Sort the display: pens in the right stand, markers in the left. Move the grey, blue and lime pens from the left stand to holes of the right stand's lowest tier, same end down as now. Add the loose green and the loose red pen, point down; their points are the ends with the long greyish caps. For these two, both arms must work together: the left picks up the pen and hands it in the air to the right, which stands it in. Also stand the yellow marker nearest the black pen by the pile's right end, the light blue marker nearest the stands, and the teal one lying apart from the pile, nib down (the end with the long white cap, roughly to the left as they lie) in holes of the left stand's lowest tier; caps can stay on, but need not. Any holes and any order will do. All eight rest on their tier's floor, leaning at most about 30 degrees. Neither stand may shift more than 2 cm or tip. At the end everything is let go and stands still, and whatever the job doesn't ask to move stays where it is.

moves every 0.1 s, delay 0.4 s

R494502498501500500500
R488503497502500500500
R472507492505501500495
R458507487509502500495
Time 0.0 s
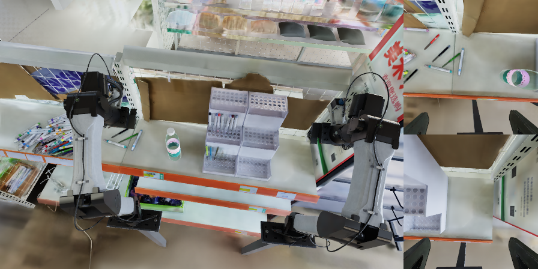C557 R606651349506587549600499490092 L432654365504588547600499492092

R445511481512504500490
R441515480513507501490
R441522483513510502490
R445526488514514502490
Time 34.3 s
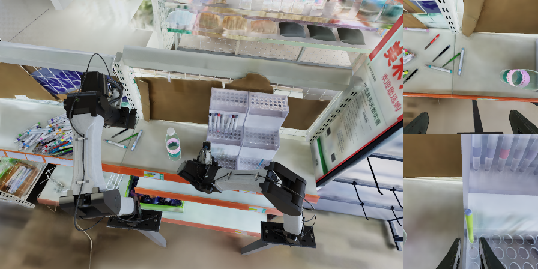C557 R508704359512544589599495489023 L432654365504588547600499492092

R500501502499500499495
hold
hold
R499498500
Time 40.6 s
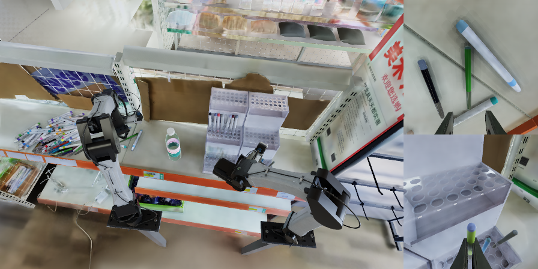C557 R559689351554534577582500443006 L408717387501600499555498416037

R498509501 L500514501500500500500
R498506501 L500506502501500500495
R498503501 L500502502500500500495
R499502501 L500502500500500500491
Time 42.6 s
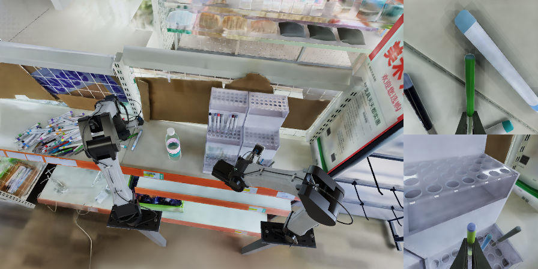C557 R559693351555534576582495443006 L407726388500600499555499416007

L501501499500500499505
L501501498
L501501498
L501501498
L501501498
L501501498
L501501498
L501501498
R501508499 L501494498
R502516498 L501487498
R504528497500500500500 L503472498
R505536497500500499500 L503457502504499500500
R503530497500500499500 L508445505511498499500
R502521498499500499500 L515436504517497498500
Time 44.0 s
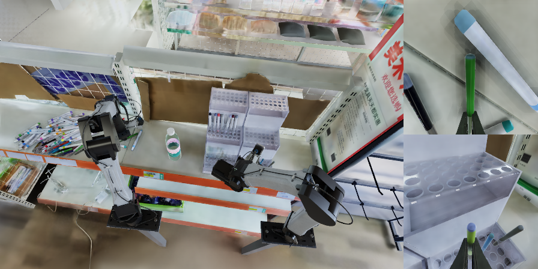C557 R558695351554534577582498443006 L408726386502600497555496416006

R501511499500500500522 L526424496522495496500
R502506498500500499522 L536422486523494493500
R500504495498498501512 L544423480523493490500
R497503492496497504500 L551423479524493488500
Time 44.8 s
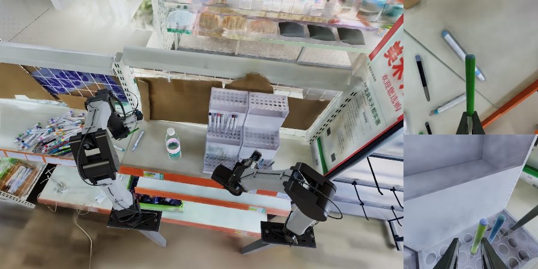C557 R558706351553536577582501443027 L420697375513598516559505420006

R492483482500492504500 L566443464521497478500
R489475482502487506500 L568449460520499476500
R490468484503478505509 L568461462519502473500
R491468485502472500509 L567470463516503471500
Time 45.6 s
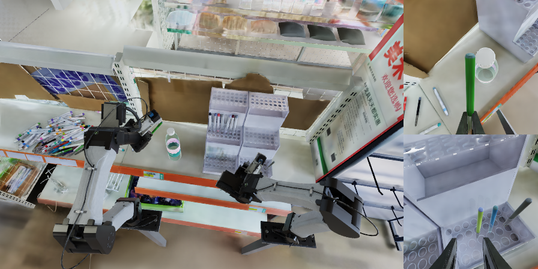C557 R553694343528542586590518461036 L460666355547569555563517424006

R478482490501459485500 L571521483500512472500
R475485492501459486500 L567527486498511475500
R469487493502458488500 L561532492498509479500
R465487492502457491500 L557537496498507482500
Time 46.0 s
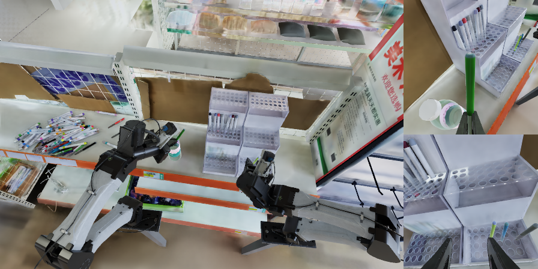C557 R550682340501536593597522490043 L482667349572546552553512416006

R462487491502456493500 L545532500497503487500
R460483490502456496500 L536527503496501492500
R457477490503459499500 L524510506498498494500
R456474490504461502500 L516501506499497496500
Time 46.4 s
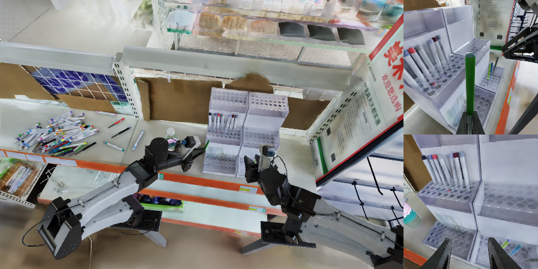C557 R546674341469534589595513528044 L511678344592516536536503407006

R455482495504468502500 L509490505500497495500
R456490501503474502500 L506482504502497494500
R459498505501481501500 L504478503502498494500
R465500509501488501500 L504477503503498494500
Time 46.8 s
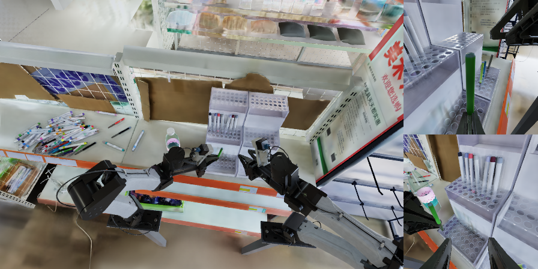C557 R538670342443535575581509558044 L520690344593516533534498406006

R473497508501492502500 L504477503503498494500
R479496505501495502500 L504478502503498494500
R486492500501495502500 L504478502503498495500
R489490497502496502500 L503480503503499495500
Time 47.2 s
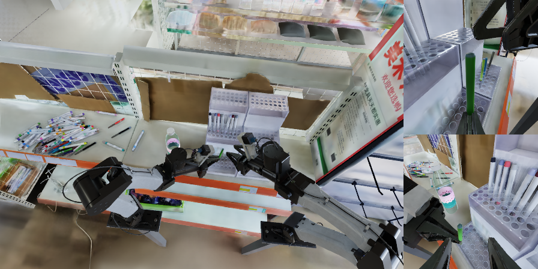C557 R526672347431535563570509571044 L520691345593516533534498406006

R491488495502496503500 L501485502502499496500
R491489495502496502500 L500494501
R491490495501496502500 L500497500
R491490495501496502500
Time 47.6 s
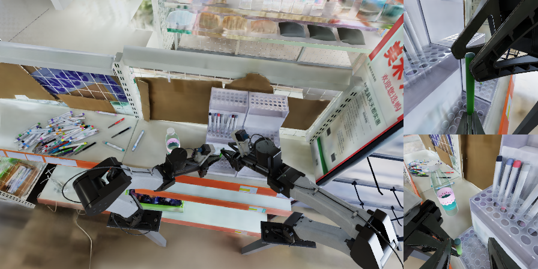C557 R524674349431536563569509572044 L521688345593514535535498406006

R493492496501496502500
R495496496500497501500
R497498498
R498498499
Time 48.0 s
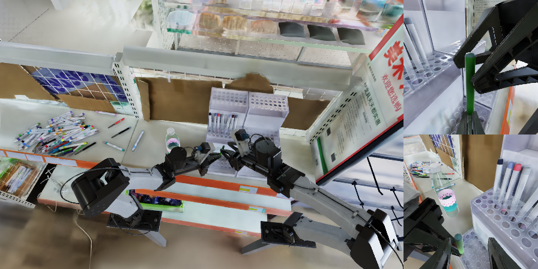C557 R523672349429534562568509573044 L522686346593511536536497407006

hold
hold
hold
R499501499500500500495
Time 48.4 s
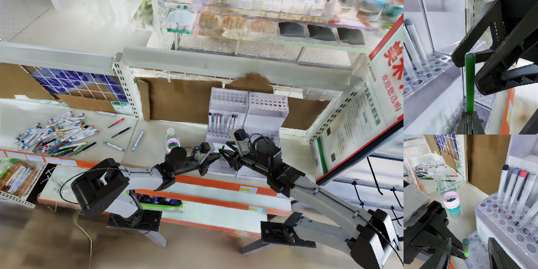C557 R522671348428533561566509574044 L522686345593511535536497407006

R498500497500500500495
R498500498500500500490
R500500500500501500490
R502500501500502500490
R502500501500502500492
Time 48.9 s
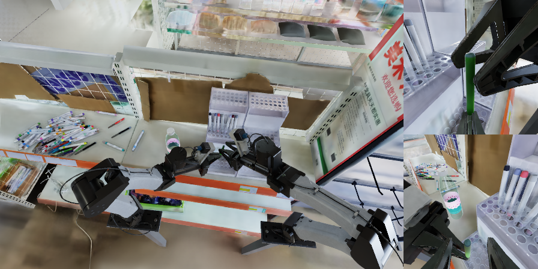C557 R521671348427533560566509575041 L522686345593511535536497407006

R502500501
R502500502
R502500501
R502500501
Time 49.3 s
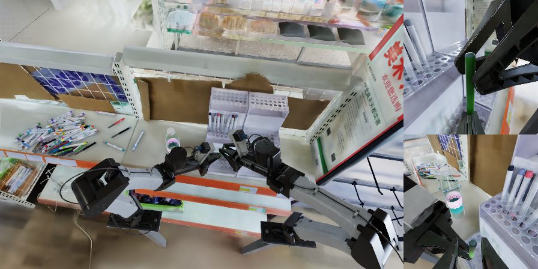C557 R520671347426533559565509576027 L522685345593511535536497407006

R502500501
R501500501500501500495
R501500500500501500495
R501500500500500500490
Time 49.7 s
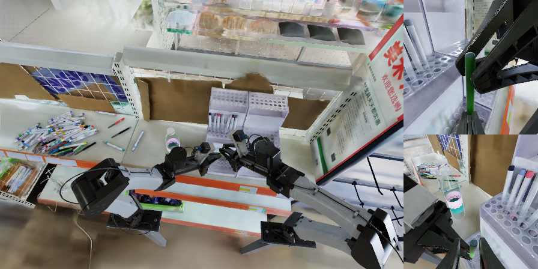C557 R520671347426533559565509575024 L522685345593511535536497407006

R501500500500500500491
R500500500500500500493
R501500500500500500495
R500500499500500500495
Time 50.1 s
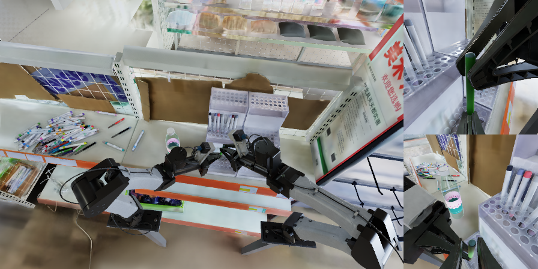C557 R520671348427533560566509575015 L522685345593511535536497407006

R500500499500499500495
R500500499500499500495
R500500499500499500495
R500500500500500500505 L500501500500500501524
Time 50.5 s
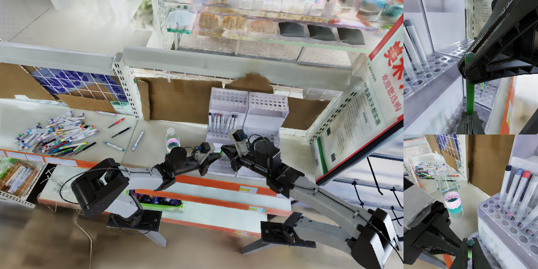C557 R521671348428533560566509574006 L522685345593511535536497407006

L500501500500500501524
L500501500500500500514
hold
hold
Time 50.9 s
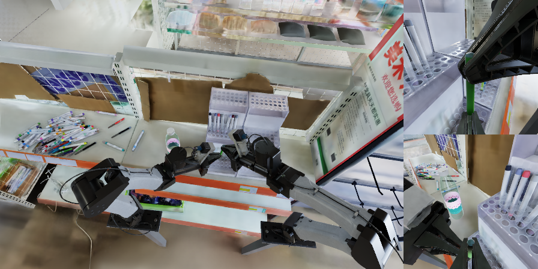C557 R521671348427533560566509574007 L522685345593511535536498407016

hold
L493501497
L487499495
R504501500500503500500 L475495491
R508502500500507499500 L464497487499499503500
R519505500500517498500 L460490491499497504500
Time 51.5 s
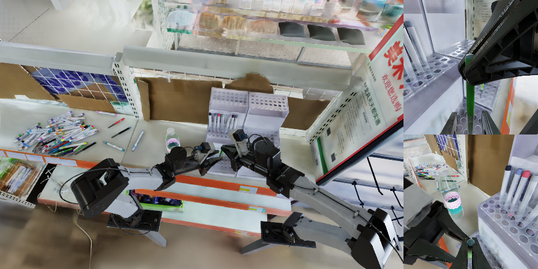C557 R521671348427533560566509574007 L522685345593510535536498407030

R529510501499527498500 L463481495500496504500
R539515505498536497500 L457469502501492505500
R545517509497542497500 L452456507502490506500
R546517513498545497500 L446442515504487504500
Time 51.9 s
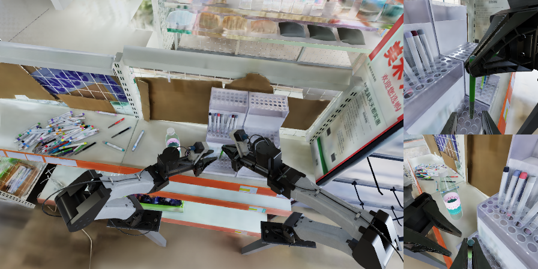C557 R521670347429532563568508573007 L514680343592511537538497407030

R547514514499547498500 L444441518505486505500
R545512516500548499500 L444457523502486508505
R542507516502549500500 L446467526500488509505
R536497516505547502500 L447482532498490511500
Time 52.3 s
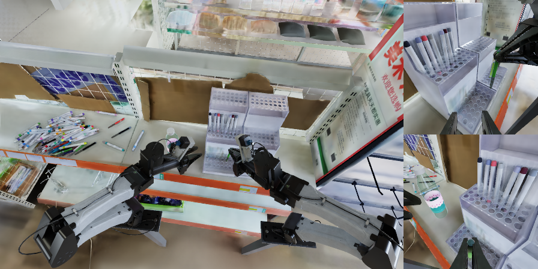C557 R530672346454537581588505547007 L496669346584521550551498414030

R533492514507544503500 L448494537495492513500
R526491512509537505500 L447507541493496513500
R520491510510531507500 L446512543493498512500
R515495508510527507500 L445519542493501511500
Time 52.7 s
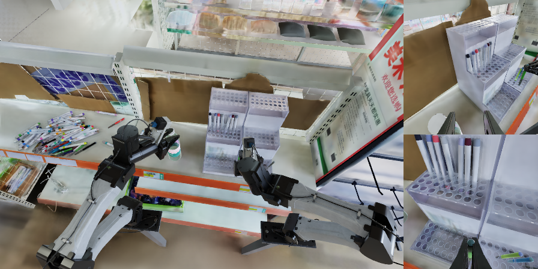C557 R540679348491543590599498511007 L477656355571527565567503426034

R513500507509524506500 L445523540493503510500
R508509507509518506500 L443528537493505508500
R505515506509513506500 L443529535494507507500
R504515505508508504500 L443534533495508506500
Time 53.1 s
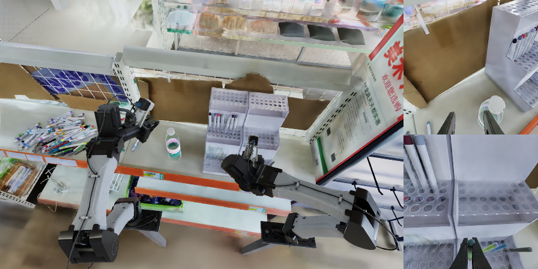C557 R549679350526543587596492474007 L455660372555548569577503436034

R505516503506506502500 L443537532495509505500
R507513501504504498500 L443541530495509505500
R507510501503504497500 L442543530495509505500
R506506501503503497500 L445544528495509505500
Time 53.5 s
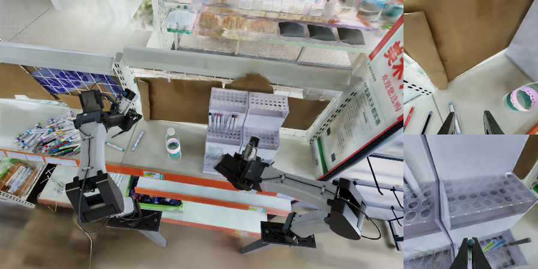C557 R549683352535541585593500462007 L434671386550561561577500436034

R506506501503503497500 L447544526494508506500
R506506501502503496500 L453542523494507507500
R506506501502503496500 L457540520494506507500
R506505501502502497500 L463538517494504506500
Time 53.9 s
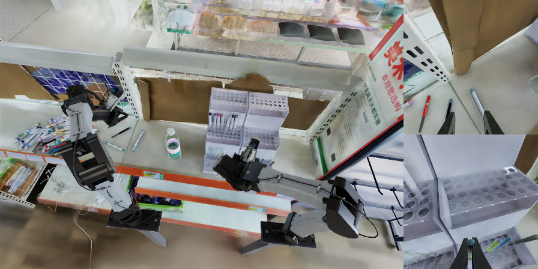C557 R549685352535540585592502461007 L415685397551569551573497432034

R505502500 L465537515494503506500
R503500501 L468537513493502505500
R501499501 L469537511493502505500
L475541507494501504500
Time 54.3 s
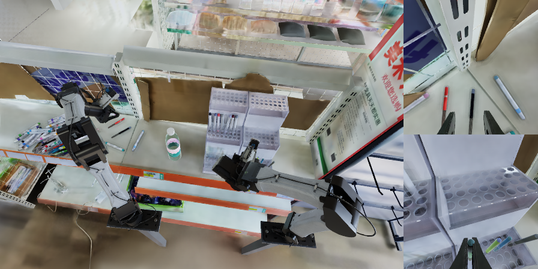C557 R550686352537538584591500459007 L402696406548576544569498427034

L480545503495501502500
L487539498496500500500
L491532497497500499500
L494523495497499498500
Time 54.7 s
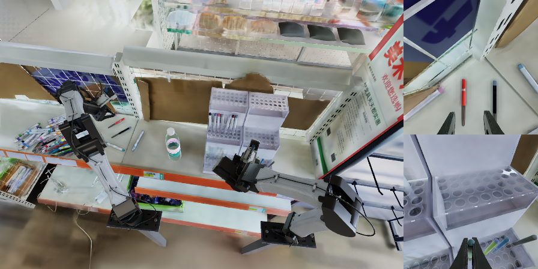C557 R550686352538537585591500459007 L394705411544581539567499426034

L497521493496499497500
L498521492496499496500
L499521491496499496500
L499521491495499496500
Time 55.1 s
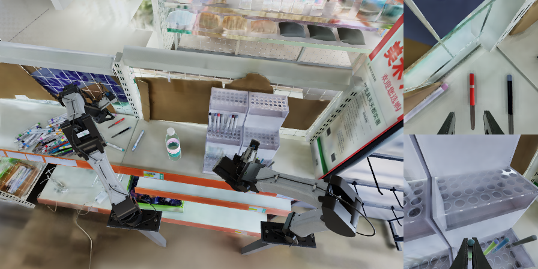C557 R551686352538537585591500459007 L391711413542583538566501425034

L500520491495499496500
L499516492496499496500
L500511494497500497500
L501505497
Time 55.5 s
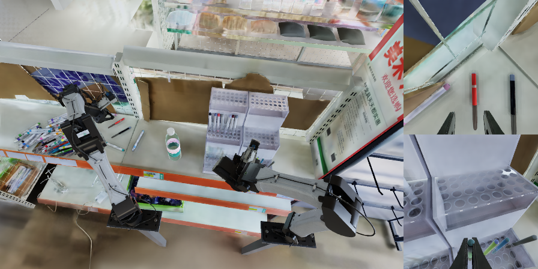C557 R550686352538537585591500459007 L391712413541583538566501425034

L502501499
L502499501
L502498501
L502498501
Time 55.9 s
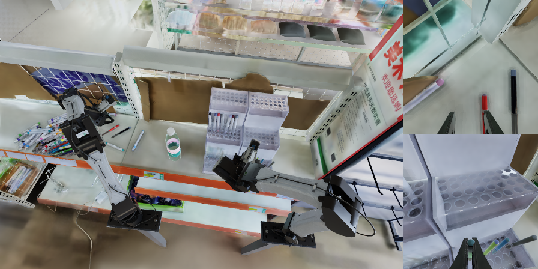C557 R550686352538537585591500459007 L390717411543583535567497426034

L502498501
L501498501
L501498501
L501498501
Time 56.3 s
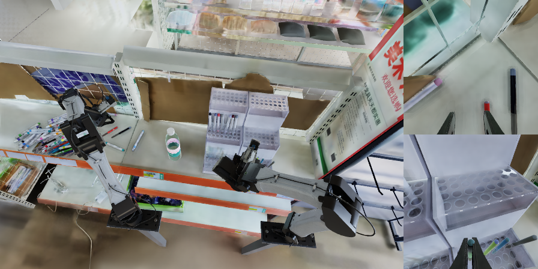C557 R550686352538537585591500459007 L390717411543583535567497426034

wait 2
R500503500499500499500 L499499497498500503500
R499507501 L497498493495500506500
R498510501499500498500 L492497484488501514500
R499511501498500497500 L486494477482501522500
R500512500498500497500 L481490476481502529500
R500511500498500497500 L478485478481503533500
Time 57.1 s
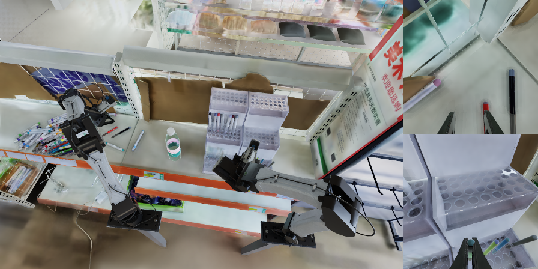C557 R550687352539537585591500459007 L390717410544583534567495426034

R501508500 L477481480484503531500
R501505499 L476475485488502528500
R501503499 L477477490493500524500
R501502499 L480481494496499521500
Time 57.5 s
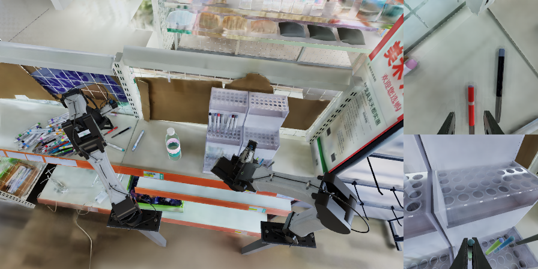C557 R549690353539537584591497459007 L389720401530595512565489425034

R501502499 L485486497499499516500
R501502499 L490492498500499511500
R501502499 L493491499500499508500
R501502499 L494487500501499507500
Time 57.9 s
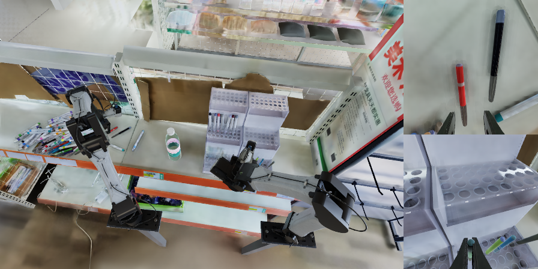C557 R549691353540537584591496459007 L385720396512599498564491424034

R501502499 L495486501502499507500
L495486501502499506500
L496485501502498506500
L496484502502499506500
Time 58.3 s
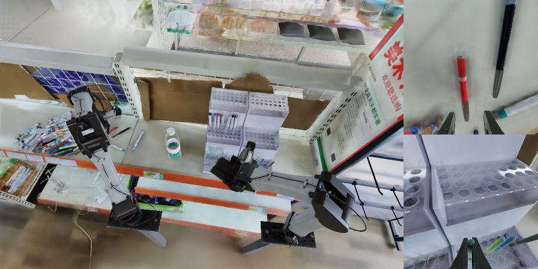C557 R550691353540537584591496459007 L384721395508600496564492423034

L496485502502499506500
L497490502502499504500
L498496500
hold
